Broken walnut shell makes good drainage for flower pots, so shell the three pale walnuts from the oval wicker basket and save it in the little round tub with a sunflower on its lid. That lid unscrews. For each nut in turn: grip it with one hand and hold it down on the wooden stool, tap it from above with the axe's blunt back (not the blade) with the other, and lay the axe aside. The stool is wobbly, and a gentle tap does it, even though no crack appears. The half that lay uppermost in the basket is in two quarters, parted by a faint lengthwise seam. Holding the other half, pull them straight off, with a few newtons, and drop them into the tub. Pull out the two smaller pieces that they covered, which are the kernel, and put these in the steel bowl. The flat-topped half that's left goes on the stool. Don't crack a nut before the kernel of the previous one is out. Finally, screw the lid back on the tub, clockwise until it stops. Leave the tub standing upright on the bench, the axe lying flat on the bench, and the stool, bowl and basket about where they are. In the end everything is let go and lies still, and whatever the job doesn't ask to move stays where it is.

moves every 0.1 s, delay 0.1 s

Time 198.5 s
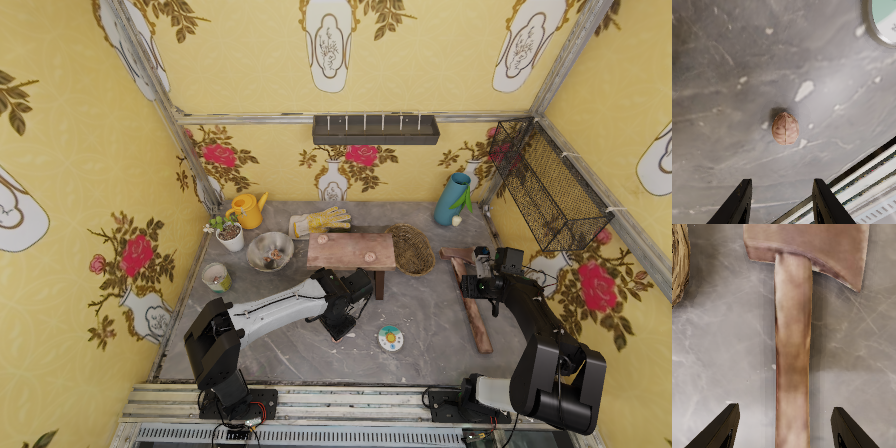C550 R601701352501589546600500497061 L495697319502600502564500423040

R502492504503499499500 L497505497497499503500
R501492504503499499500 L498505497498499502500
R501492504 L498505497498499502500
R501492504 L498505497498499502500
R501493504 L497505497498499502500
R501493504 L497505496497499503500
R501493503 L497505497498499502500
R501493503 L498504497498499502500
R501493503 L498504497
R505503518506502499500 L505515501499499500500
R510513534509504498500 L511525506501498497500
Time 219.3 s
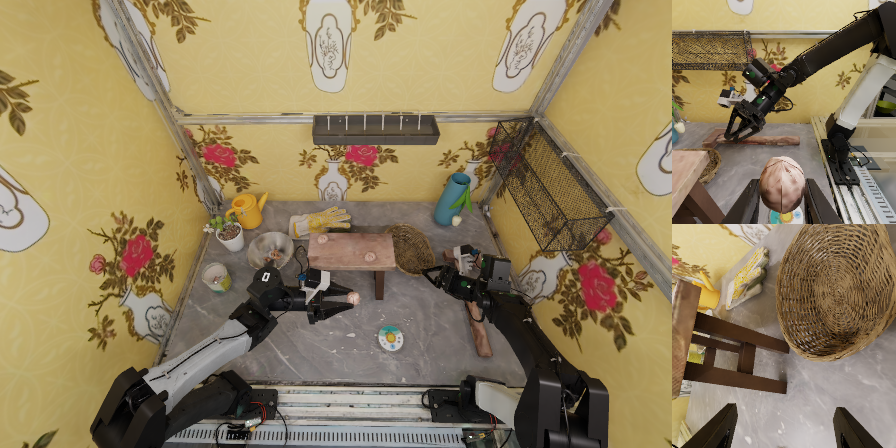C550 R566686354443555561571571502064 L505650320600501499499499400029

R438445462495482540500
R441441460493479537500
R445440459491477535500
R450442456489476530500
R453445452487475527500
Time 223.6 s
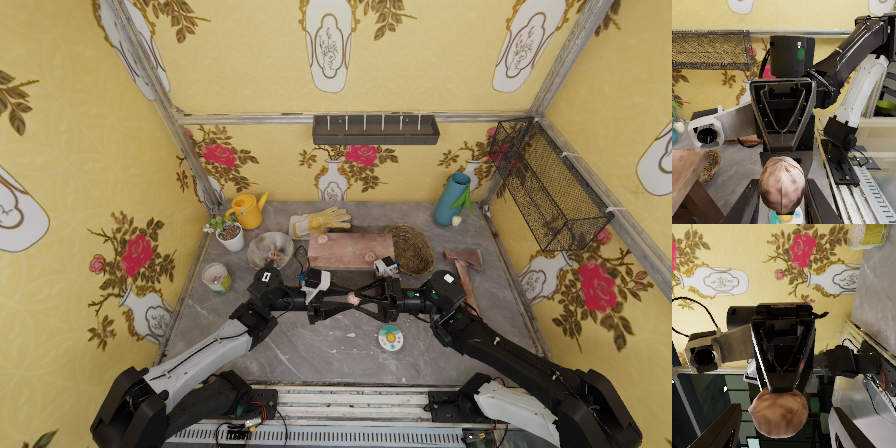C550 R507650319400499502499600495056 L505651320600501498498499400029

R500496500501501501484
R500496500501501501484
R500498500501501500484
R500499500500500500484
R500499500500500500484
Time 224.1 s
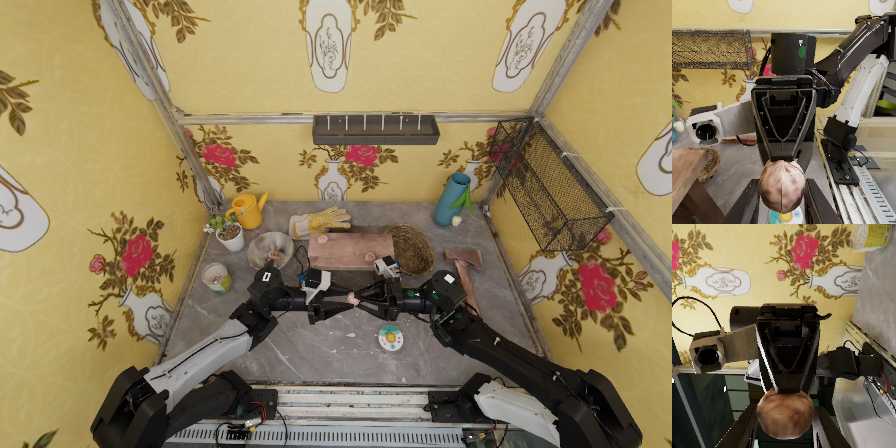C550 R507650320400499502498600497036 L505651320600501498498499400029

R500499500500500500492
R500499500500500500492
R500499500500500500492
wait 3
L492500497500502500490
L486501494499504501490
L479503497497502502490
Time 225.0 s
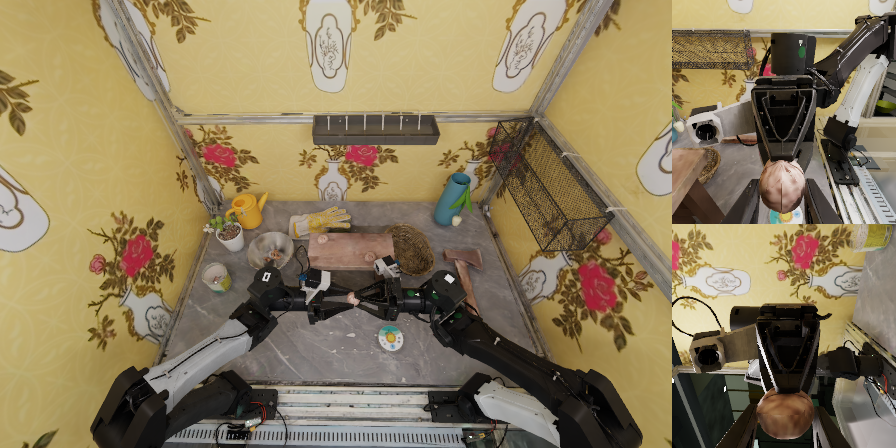C550 R506649319400498502498600497036 L505651319600501498498499400029

L475506502495498502490
R501502501 L470513517489488504490
L466521528482480506490
L458527539478470507490
L452531545476463507490
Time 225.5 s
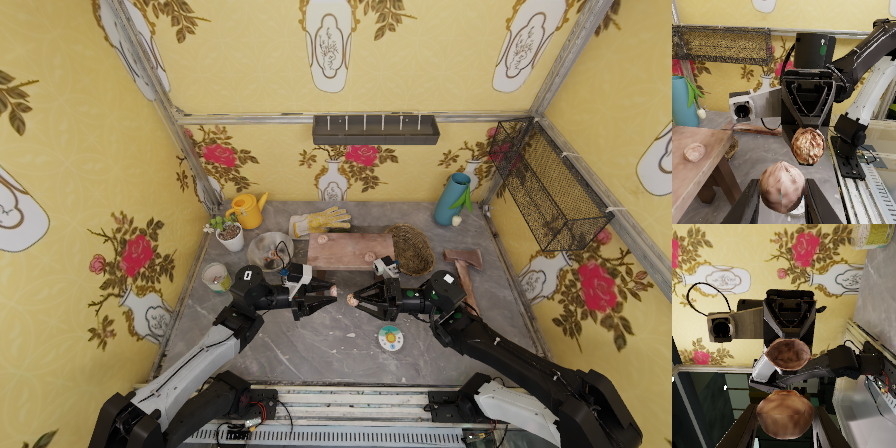C550 R506649319400498502498600497036 L494651325599503511512494401029

L447535545476460506490
L444537543476459506490
L440540539477459506490
L437541535479459506490
L433542531480458507490
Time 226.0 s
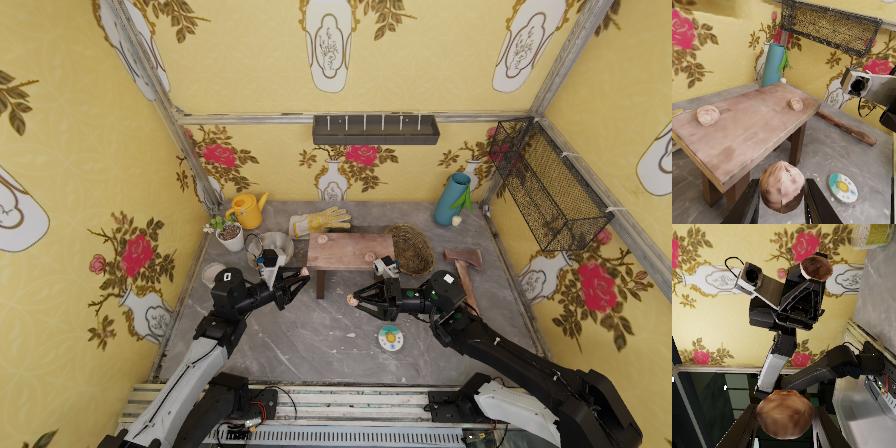C550 R506649319400498502498600497036 L473660342581517556559476423029

L430541528480458507490
L428539524480458507490
L426537522480458507490
L426532520480459507490
L425526519481459508490
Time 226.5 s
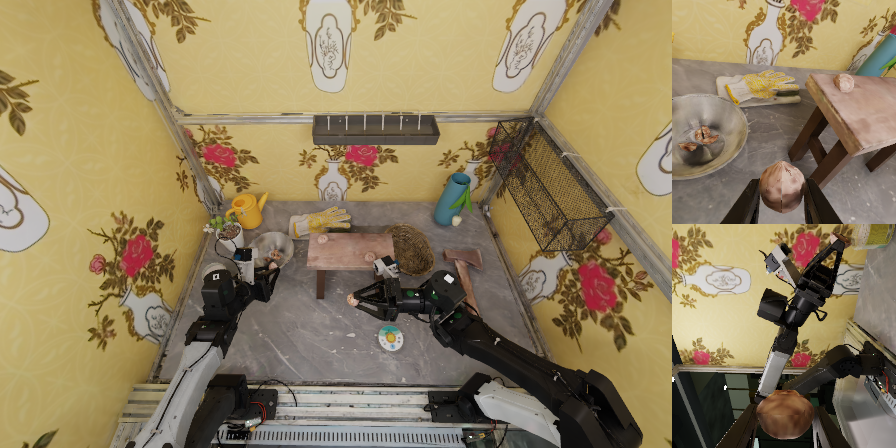C550 R506649319400498502498600497036 L448673353541538583590471469028

L424519518482458508490
L423516516483458508490
L422513512484458508490
L422513510484458508490
L423513506485458509490
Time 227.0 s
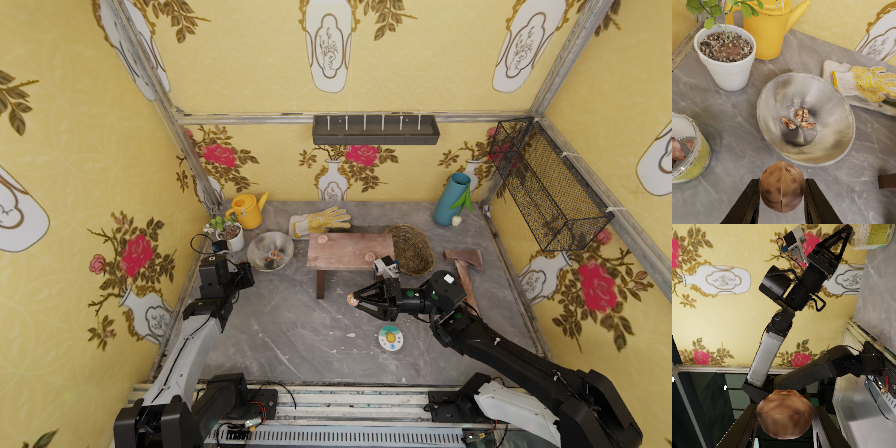C550 R506649319400498502498600497036 L425681360499558581596477517028

L425514503486459509490
L433514501488464509490
L440514500489468508490
L458516499492478505490
L472517499494486503490
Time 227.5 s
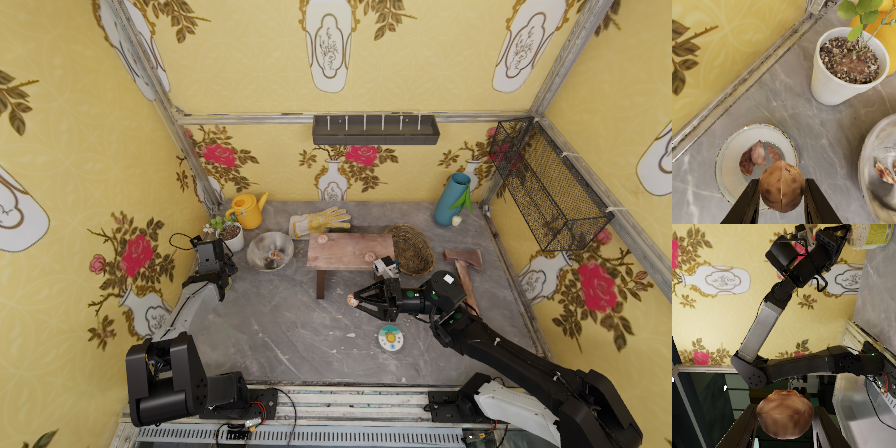C550 R506649319400499502499600496036 L401689365460570560580494560028

L484511497496492502490
L490503499499495502490
L492498499500496502490
L492497500500496502490
L493498499500496501490
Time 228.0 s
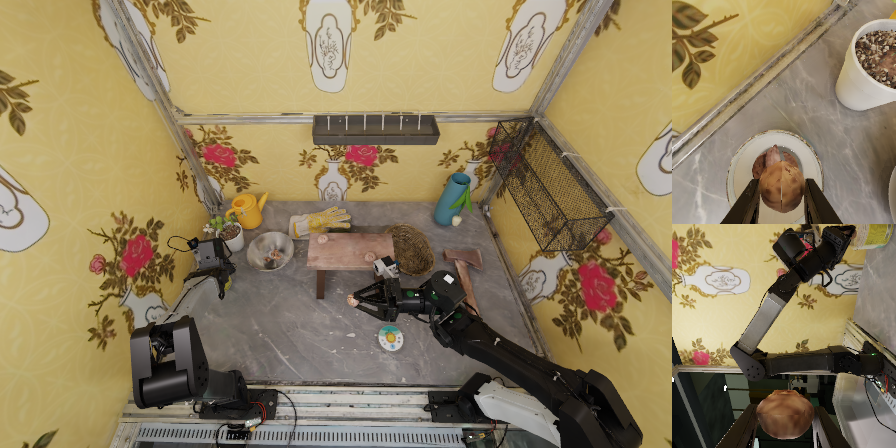C550 R506649319400499502499600496036 L395694365454572552574498567028

L493498499500497501490
L493498499500497501490
L493498499500497501490
L493498499500497501490
L493498499500497501490
L494498499499497501490
L494498499499497501490
L494498499
L495498500
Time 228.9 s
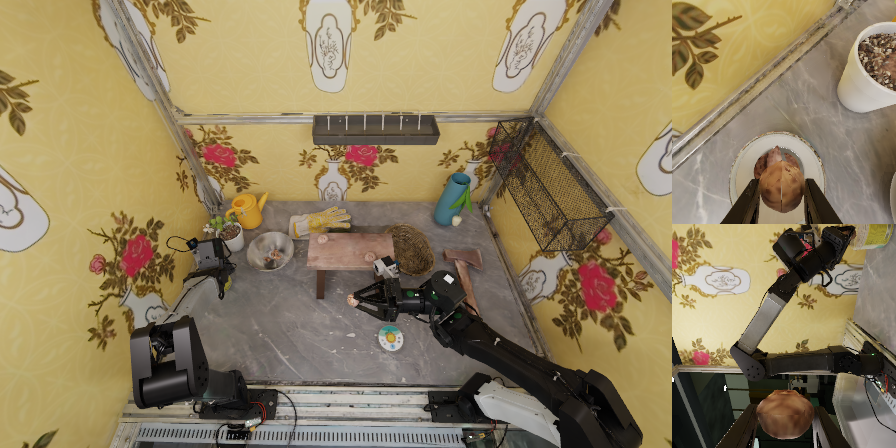C550 R506649319400499502499600496036 L395693365453572552573498568028

L495498500
L495499500
L495499499
L495499499
L495499499
L495499499
L496499499
L496499499
L498500499
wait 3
L499500499499499500517
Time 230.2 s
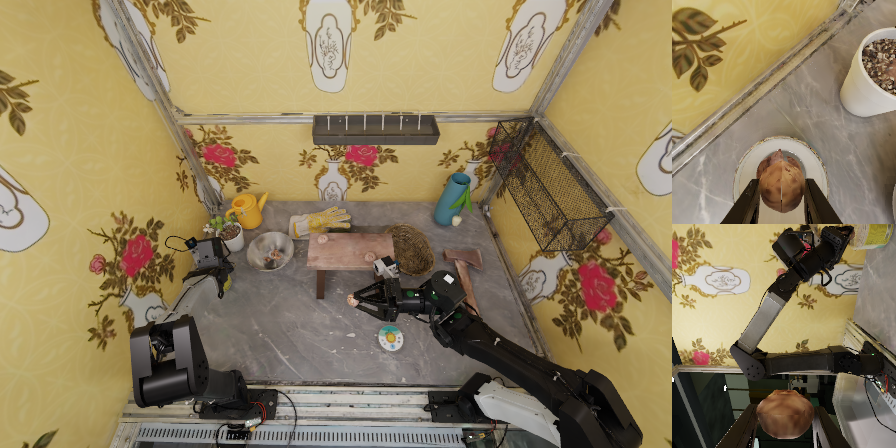C550 R506649319400499502499600496036 L394693365452571551572499569028

L499500499499500500517
L500500499500500500511
hold
hold
hold
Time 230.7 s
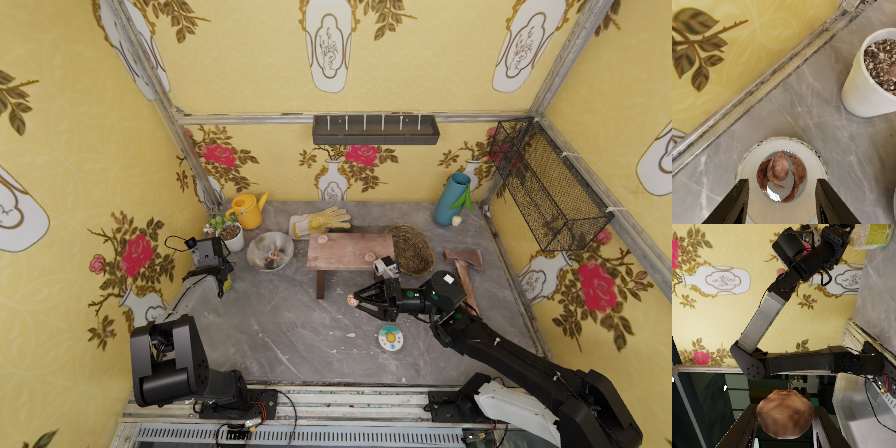C550 R506649319400499502498600496036 L394693365452571551572499569044

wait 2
L514491503501509497500
L528482507503518493500
L549470508510529490500
L564461509516538489500
L574462503519542490500
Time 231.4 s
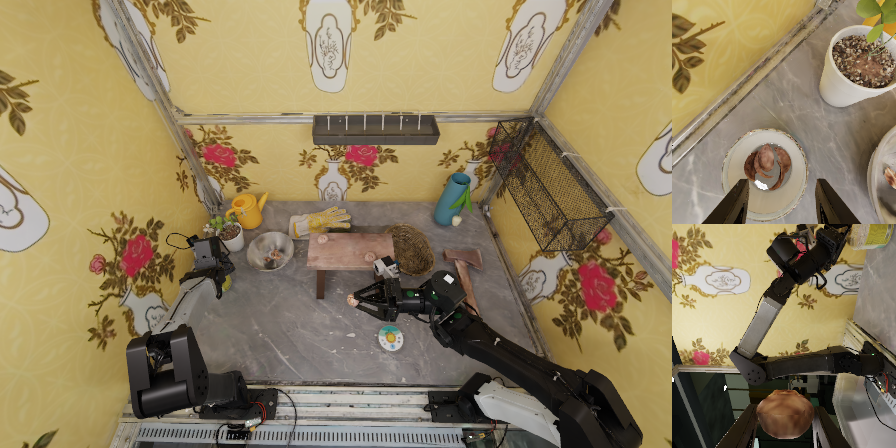C550 R506649319400499502498600496036 L400687366463571560580491559044

L579472496518544491500
L580479489518544492500
L579479486519543492500
L578476482521543493500
L577473479522543493500
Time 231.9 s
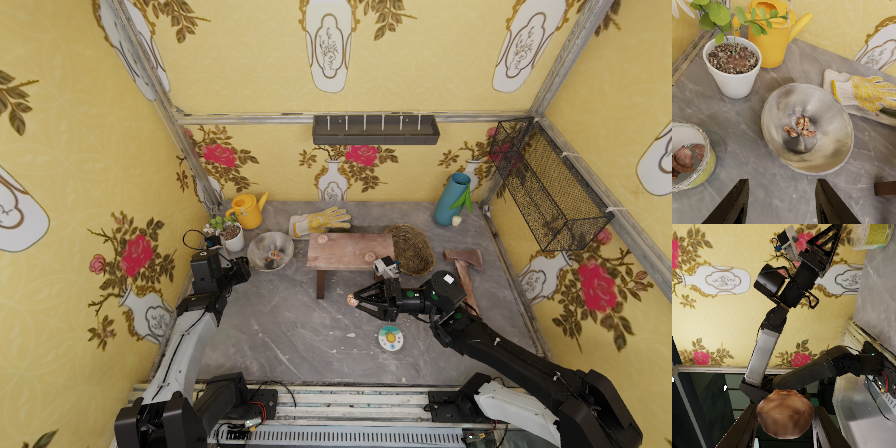C550 R506649319400499502498600496036 L424677361504556583596474513044

L576471476522543493500
L576470473522543493500
L575468470522544493500
L573468468522544494500
L569466465522544495500
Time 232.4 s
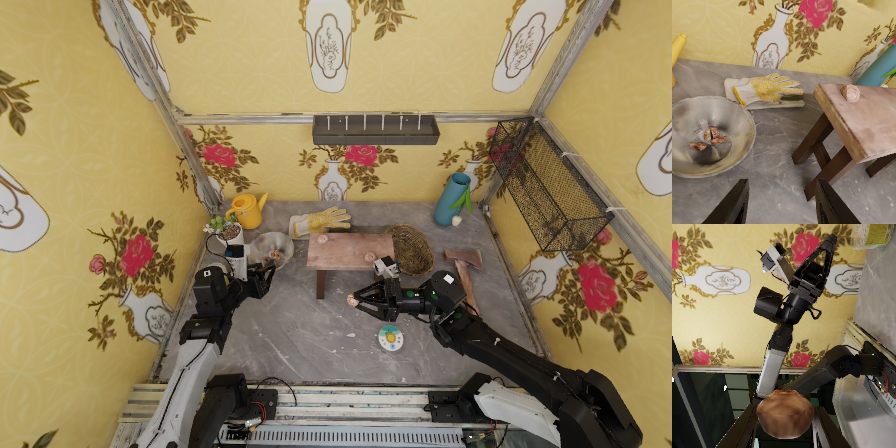C550 R506649319400499502498600496036 L449667352548533581587468462044

L567466462522544495500
L563467459522544496495
L560468456522544496495
L555472453522543497500
L551473451523543497500
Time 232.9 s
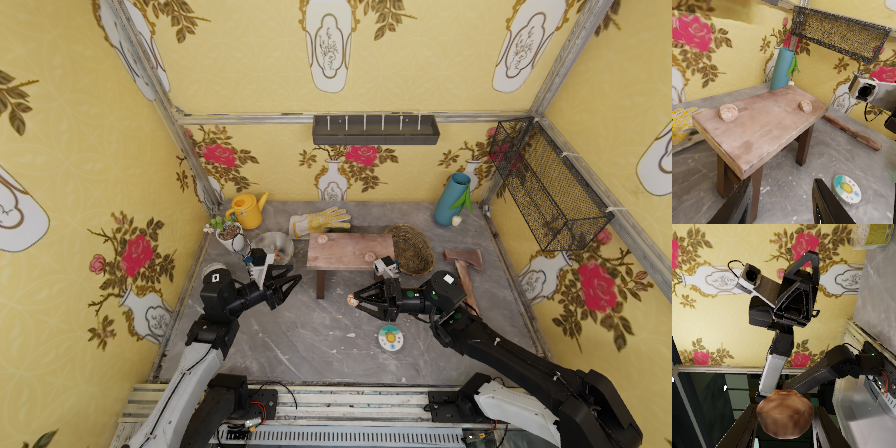C550 R506649319400499502498600496036 L472656340584513553554477419039

L546476451523541497500
L543477451524539496500
L539479456521533496500
L537481460518527496500
L533485476513516496500
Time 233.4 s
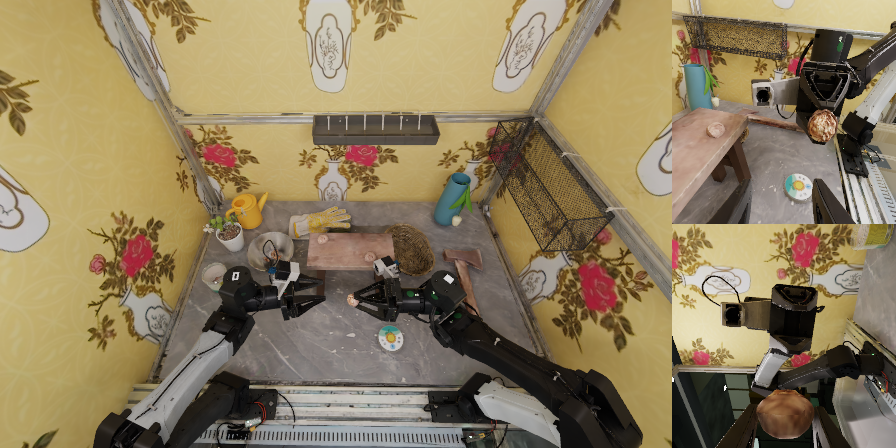C550 R506649319400499502498600496036 L490652325599504512512491401039

L531489491509506497500
L526492498506501498500
L523491500505500498500
L520491498505502498500
L519492495504504498500
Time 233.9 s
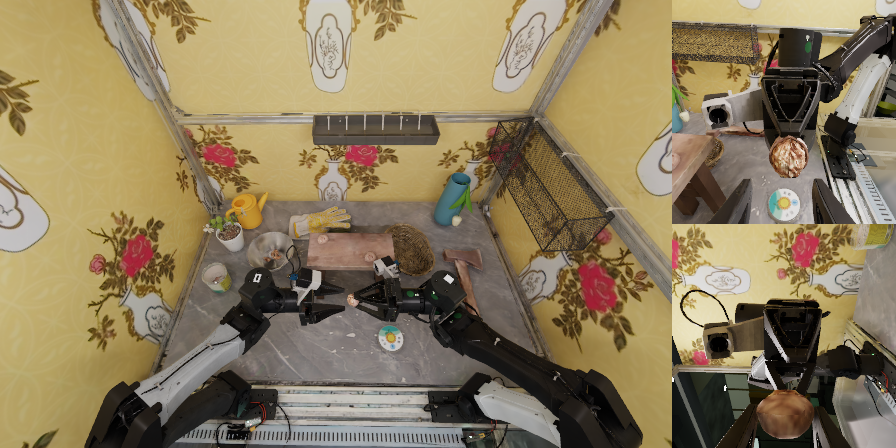C550 R506649319400499502498600496036 L500652320600503501502495400039

L513493495504503499500
L507492496504502498500
L502491497505502498500
L502492497504502498500
L502492496504502498500
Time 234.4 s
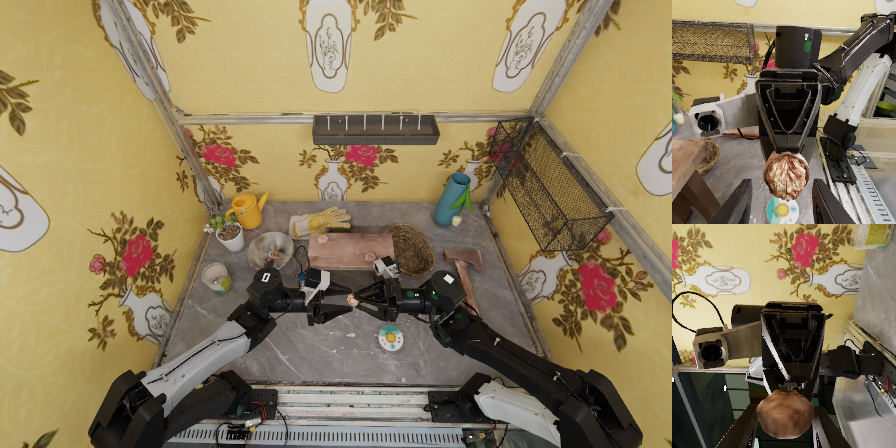C550 R506649319400499502498600496036 L505652320600503500500495400039

L502492496504502498500
L502492496504502498500
L502492496504503498500
L502492496504503498500
L502492495504503498500
L502492495504503498500
L502491495504503498500
L502492495504503498500
L502491495504503498500
L502492495504503498500
L502492495504503498500
L502492495504503498500
L502492495504503498500
L502492495504503498500
L501492496504502498500
L501494497503502499500
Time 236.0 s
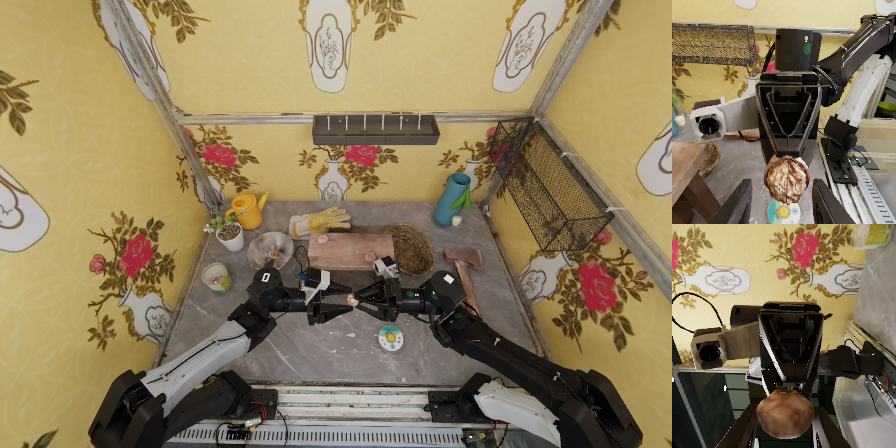C550 R506649319400499502498600496036 L505651320600502500500497400039

L500497498
L500498497
L500500497
L500500497
L500500497
L500500497500501500495
L500500497500501500495
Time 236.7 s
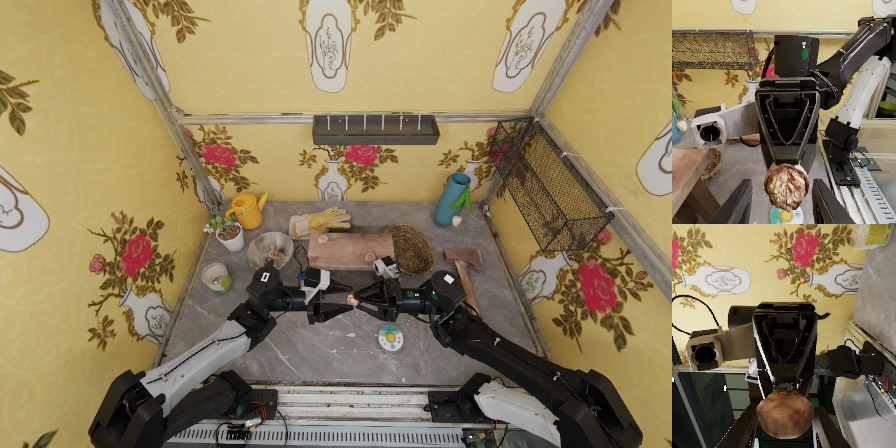C550 R506649319400499502498600496036 L505650320600501500500499400038

L500500497500501500490
L500500497500501500490
L500500497500501500490
L500500498500501500490
L499500499500501500490
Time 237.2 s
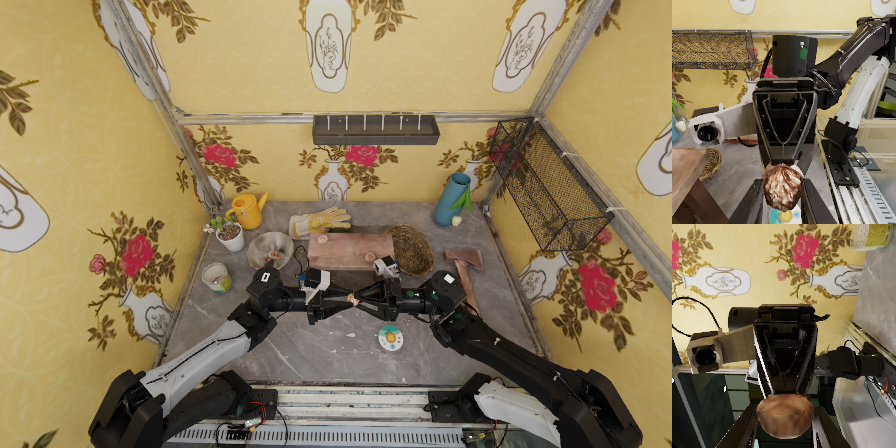C550 R506649319400499502498600497036 L505650319600501500500499400023

L499500499500501500490
L499500499500501500495
L499500499500501500495
L499500499500501500495
L500500498500501500505
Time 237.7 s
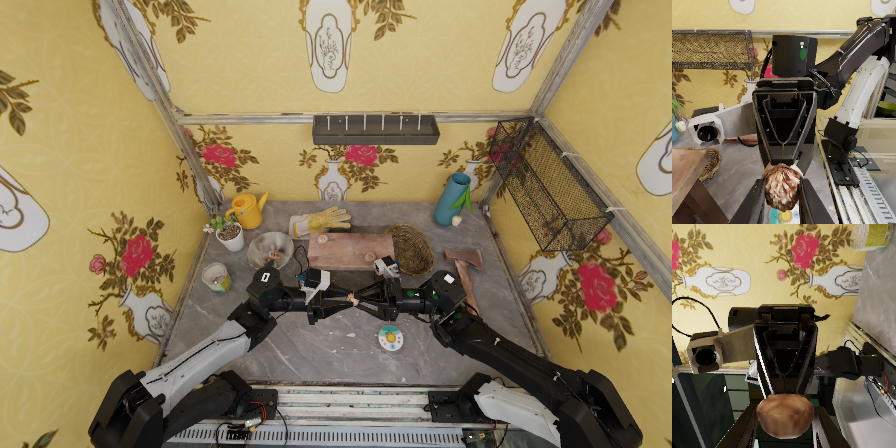C550 R506649319400499502498600497036 L505650319600501499499499400022

L500500498
L500500498
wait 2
R500500500500500500505 L493502495499503500500
L486504492498505501500
L479508497495502503500
L476512503492497504500
R501508511505504492500 L471520522484487509500
R502515521511507484500 L467528540477478512500
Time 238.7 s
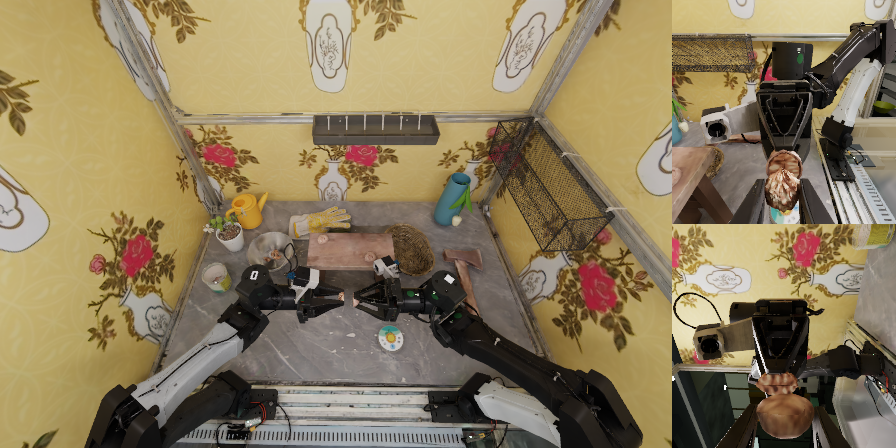C550 R506649319400499502499600497036 L499648320600501500500498400022

R500517533521510476500 L459530554473470515500
R497516540529510472500 L455525560475466515500
R497524541531507468500 L449526560476464516500
R498534539529505464500 L445533558476463517500
R502537537527503461500 L441542555475463519500
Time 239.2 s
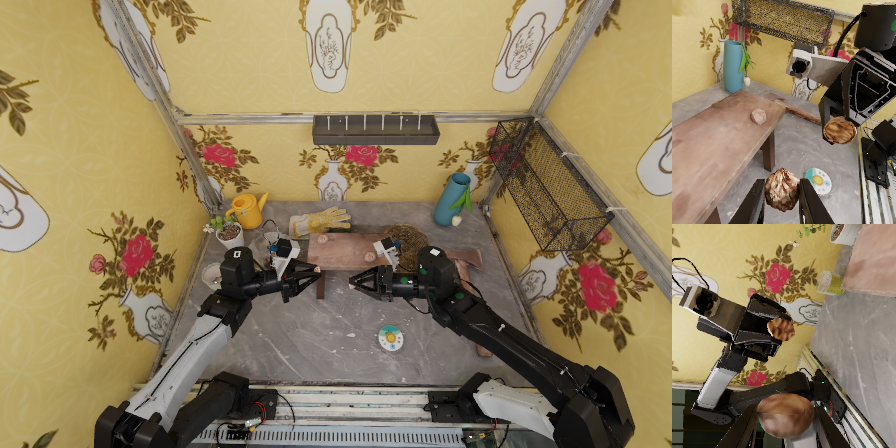C550 R505650330403518514521596521036 L485652339594517531534479408022

R504533537526501460500 L439545552475464521500
R506526538526500460500 L438550550474466522500
R506521537525498459500 L437553549473467523500
R507517536523497459500 L439558547471468524500
R508514535523496459500 L441560545470470525500
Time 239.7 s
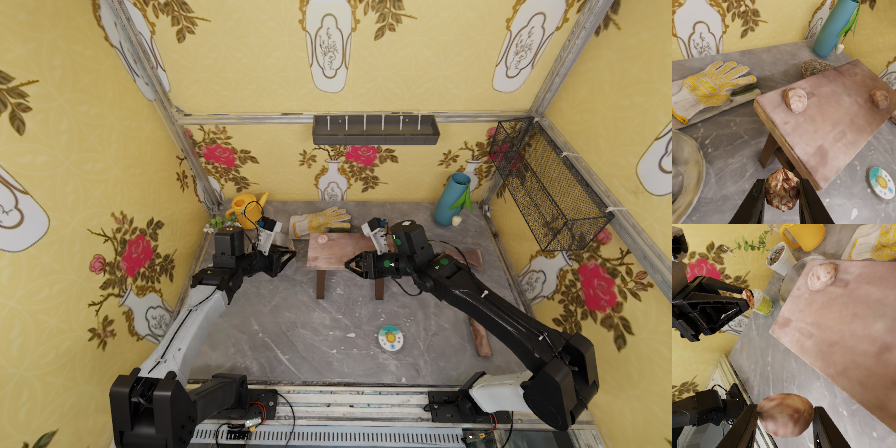C550 R504658349423555532563561547036 L462665363563551558577470443022

R508513532521494460500 L443561541470471526500
R508514529520492460500 L443563537469471526500
R504511528519491465500 L444564532470471526500
R499508526518491470500 L445564529471472526500
R496513517512493479500 L452562525476476523500
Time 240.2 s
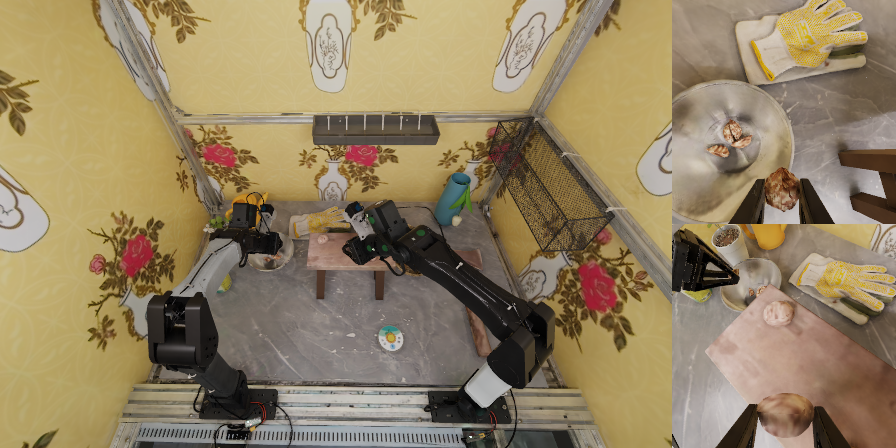C550 R504658361446571544576519562036 L448683383530580552595481475022

R493518508506495487500 L459560522481479520500
R497524500500496491500 L473552513488486513500
R499528497498498494500 L484544508493492507500
R500525497497498495500 L490536499495495504500
R499518498498499497500 L492533493494497503500
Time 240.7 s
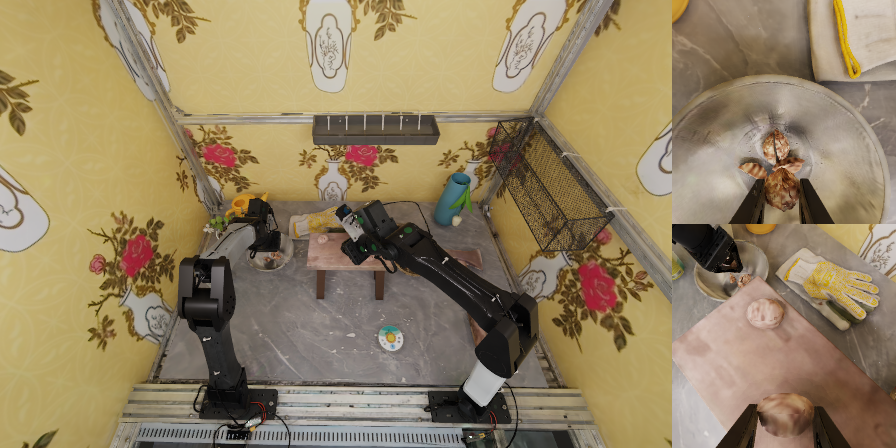C550 R503663365455575548574501568036 L438703394505593537600496496022

R497507500 L492530489493497503500
R497506500 L492527488493497503500
R497506499 L492522489494497503500
R497506499 L492519490494497503500
R497505499 L492519490494497503500
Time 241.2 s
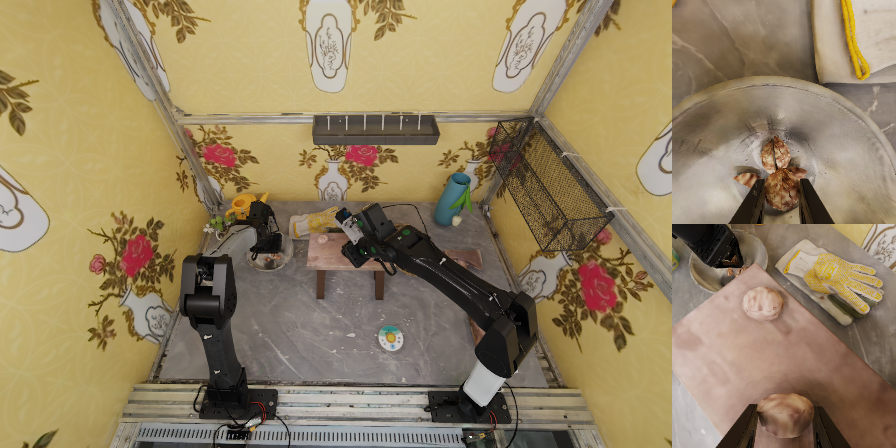C550 R503666365456577547574500568036 L438707395505592538600496496022

R497506499 L492518489494497503500
R497506499 L492518490494497503500
R497506499 L492519489494497503500
R497506498 L492519489494497503500
R497506498 L492519489494497503500
R498506499 L492519489494497503500
R498506499 L492519489494497503500
R498505499 L493516490494497503500
R498505499 L493513492495497503500
R498506499 L494512492495497502500
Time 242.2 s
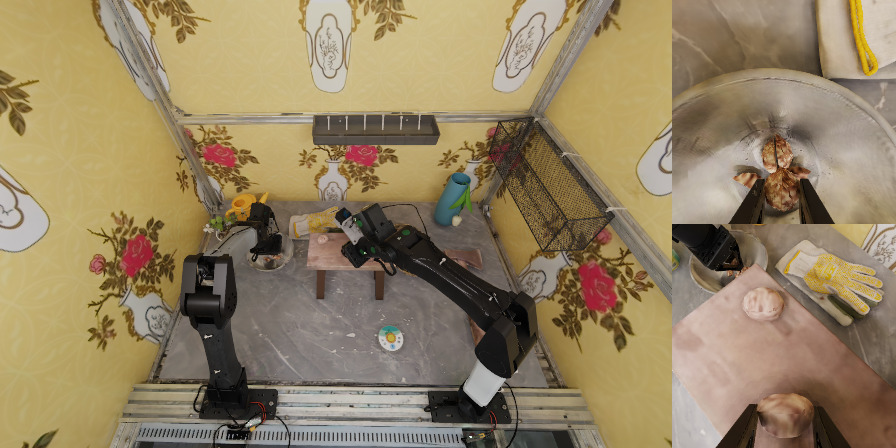C550 R503666365456577547574500568036 L438708394504593537600497496022

R498505499 L494512492495497502500
R498505499 L494512492495498502500
R498505499 L494512492496498502500
R498505499 L494512492495498502500
R498505499 L494512492495498502500
R498505499 L494512492496498502500
R498505499 L494512493496498502500
R499504499 L494512493496498502500
R500502500 L494511493496498502500
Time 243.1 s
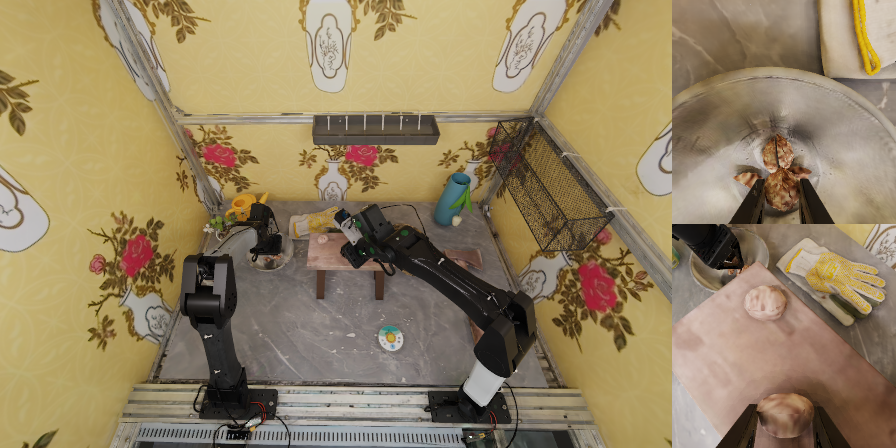C550 R502667365457577547573500568036 L437708394504593537600497497022

L494511493496498502500
L494512493496498502500
L493515495497498502500
L491519497499499502500
L491523494498499502500
L491524489496499502500
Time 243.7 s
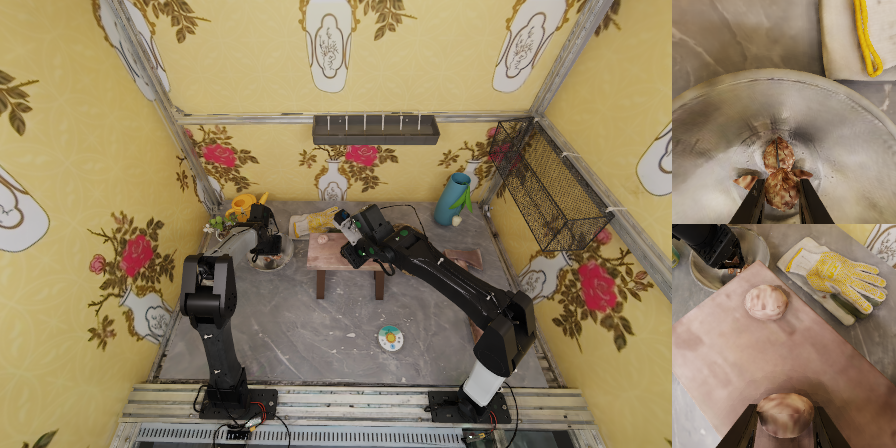C550 R502667365457577546573500568036 L437710394504593538600497497022

L493519491496499502500
L494515493496500502500
R501501500500500499519 L495512494497500502519
R501500500500500499519 L495512494496500502519
R500500500500500500512 L495512493496499502512
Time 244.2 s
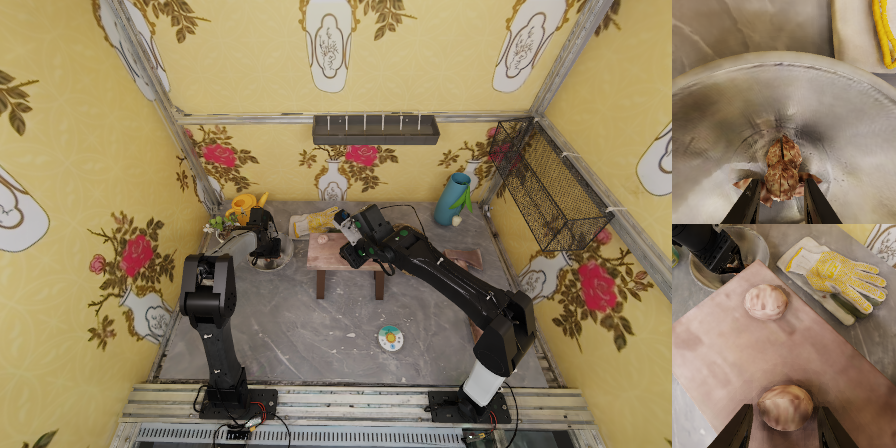C550 R502667365457577546573500568048 L436712393504593537600497497034

R500500499 L495512493496499502500
L495511493496499501500
L495512493496499501500
L495511493496499502500
L495511493496499502500
R502493495498498498500 L491493496499494506500
R504486490496495496500 L487474498501490509500
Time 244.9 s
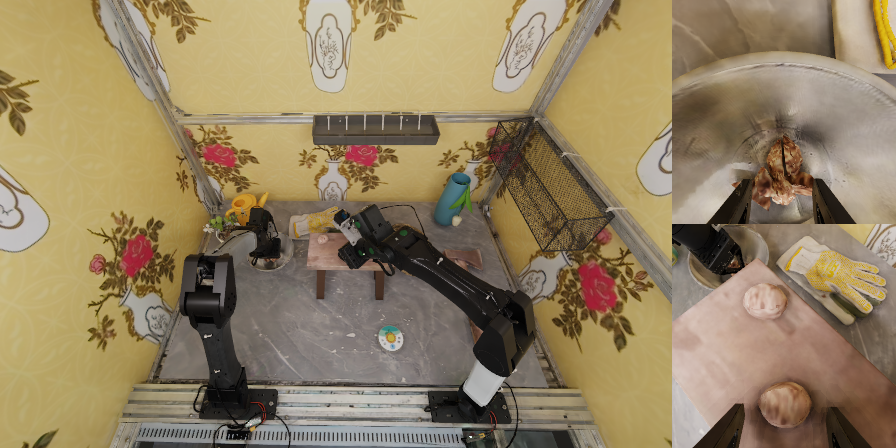C550 R503668365457578546573500568054 L436712393503593537600498498040

R512479486499486495500 L482454503516481515505
R519476484502478496500 L478435508532475519505
R539483475504471496506 L478432496541472520513
R557481468506467498506 L475438486543471518511
R568485458507467501511 L468451474541470516515
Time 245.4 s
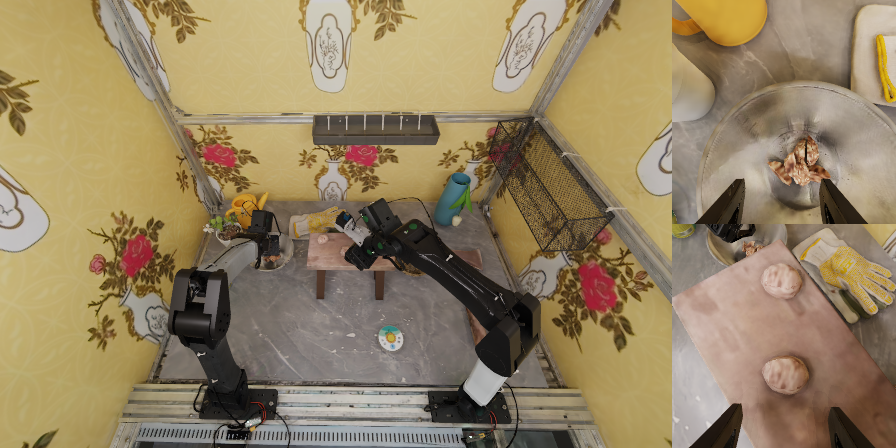C550 R506665362455581539561496579057 L433700392483583554598510515049

R566489451508467504509 L464457466540469514510
R559506448506467505514 L461460459540467512517
R553519448504467505510 L460460456541465510512
R543535452502466505513 L461468454542463508518
R535544455501466506509 L463478451542462506513
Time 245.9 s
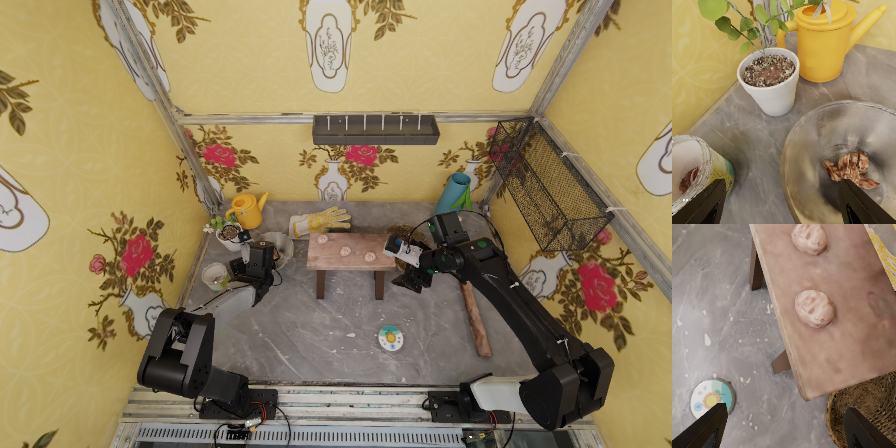C550 R539668346445579527531489594079 L422690374449546572584510553078

R524549458501466508507 L469496453537465504507
R516549460502466510500 L475507455534469503500
R507549461502469513500 L481521465524478502500
R502551460500473515500 L485529472515486502500
R494542465498482514500 L483524483505492503500
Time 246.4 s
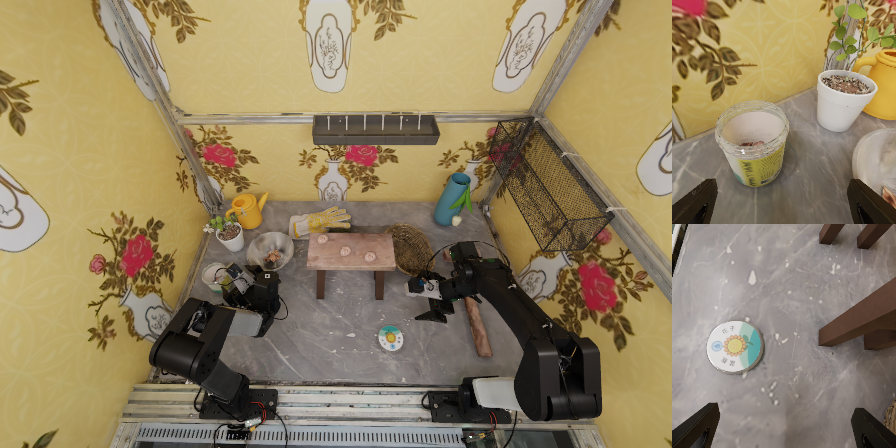C550 R551693331436577504497493600088 L413698358425521563564495577088

R487533473498490513500 L481521490496494504500
R483519480497496509500 L485509494496496504500
R482511482494498507500 L490504495497497503500
R485501488494499505500 L497501497
R490496492493502505500 L497502496
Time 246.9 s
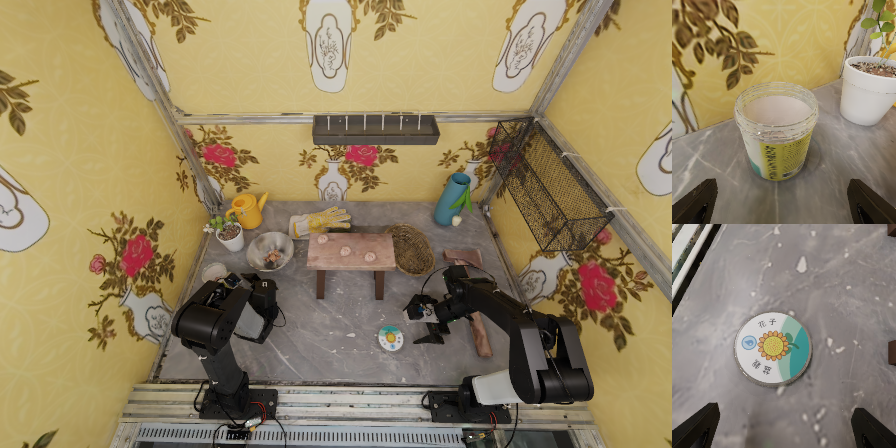C550 R549708321432573492484495599088 L409704356422519559560497580088

R493494493494503505500 L497503495
R494494492493503505500 L497503495497499501500
R495494491493502505500 L497503495497499501500
R495493491494502505500 L497503495497499501500
R495493491494502505500 L497503495497499501500
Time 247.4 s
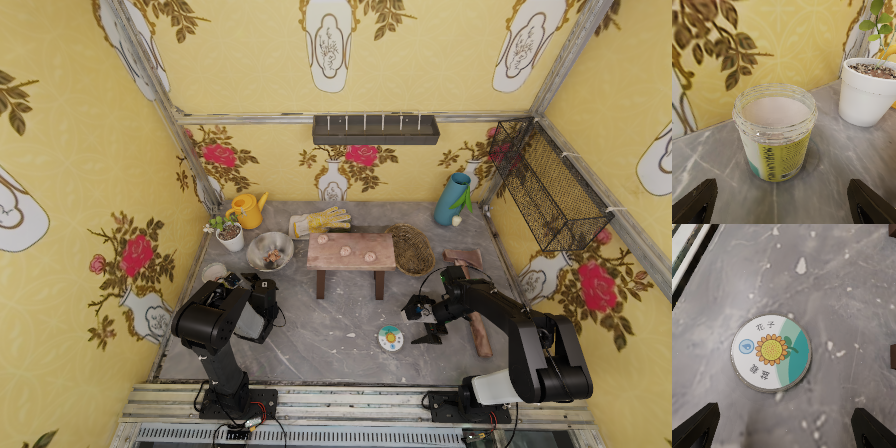C550 R548708322431572493484495599088 L409704356422519559560497580088

R495493491494502505500 L497503495497499501500
R495492492494502505500 L496503495497499502500
R495492492494502505500 L496503495497498502500
R496493492494501504500 L497503494498498502500
R497494492494501503500 L497504494497498501500
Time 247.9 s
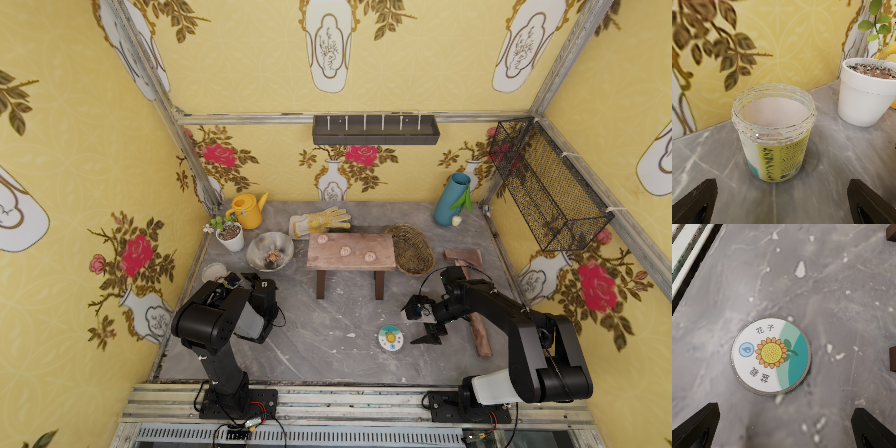C550 R547708322430571493485495599088 L409704356422519560560497580088

R497494492494501503500 L497504494497498501500
R497494492494501503500 L497504494497498501500
R497494492494501503500 L497503494498498501500
R497495492494501502500 L497503495
R497495492494501502500 L497502495
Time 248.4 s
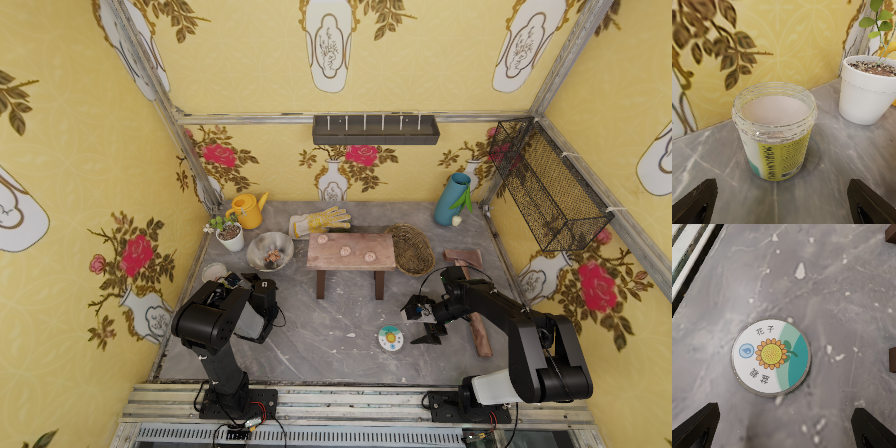C550 R547708321430571492485495599088 L409704356422520559560498580088

R498495494495501502500 L497502495
R498495494496501502500 L497502495
R498496495496501502500 L497502495
R498496495496501502500 L497502495
R498496495497501502500 L497502495
R498496495497501501500 L497502495
R498496495497501501500 L497501496
